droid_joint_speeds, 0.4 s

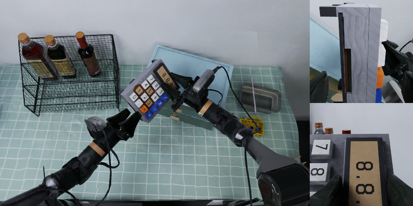R joints 14 92 -46 -43 -56 28, 387 -54 286, 63 78 4, 78 -63 0, 40. L joints -41 70 -21 -1 -47 -48, 274 66 269, 77 -64 0, -45 -54 72, 66. Camera -1 1 937, 43 -1 -90, 0 -100 1

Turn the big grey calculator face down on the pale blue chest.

[0.00, 0.00, 0.00, 0.00, 0.00, 0.00, 1.00, 0.01, 0.14, -0.10, 0.01, -0.04, -0.01, 0.33]
